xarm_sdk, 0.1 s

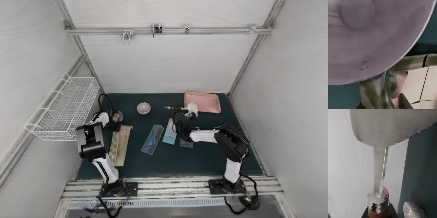R 444 -37 182, 99 5 -14, -14 0 -99, 18. L 368 385 42, 22 -3 -98, -4 -100 2, 34. Camera -136 63 877, 64 -2 -77, -2 -100 0
right.set_servo_cartesian([443.7, -36.8, 181.5, -98.1, 0.7, -87.0])
right.set_gripper_position(164)
left.set_servo_cartesian([368.3, 385.1, 42.2, 178.8, -12.6, -2.0])
left.set_gripper_position(311)

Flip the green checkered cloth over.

right.set_servo_cartesian([443.7, -36.9, 181.5, -98.1, 0.7, -87.0])
right.set_gripper_position(80)
left.set_servo_cartesian([360.6, 386.0, 29.3, 180.2, -10.5, -2.9])
left.set_gripper_position(255)
